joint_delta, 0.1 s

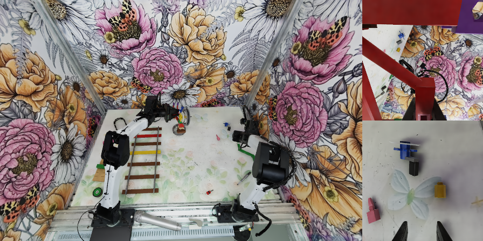R joints -17 104 59 -9 -13 -3, 431 -400 67, 62 4 -78, -13 -98 -15, 34. L joints -20 133 108 1 56 -92, 518 -29 215, 21 -95 -22, 40 -12 91, 16. Camera -98 -26 885, 63 -1 -77, -3 -100 0

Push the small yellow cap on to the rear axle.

R484525439661542438501 L500501504500508501484
